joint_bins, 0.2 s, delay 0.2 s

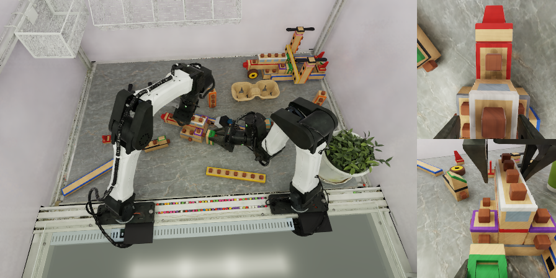R joints 31 111 24 66 -37 -12, 272 -19 56, 32 90 -29, 94 -34 -2, 31. L joints -37 125 106 -77 -14 -107, 342 94 82, 6 26 -96, 94 -35 -4, 52. Camera -163 7 844, 47 -1 -88, -6 -100 -2

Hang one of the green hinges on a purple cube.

128 128 128 128 128 128 0 129 128 126 130 129 129 149
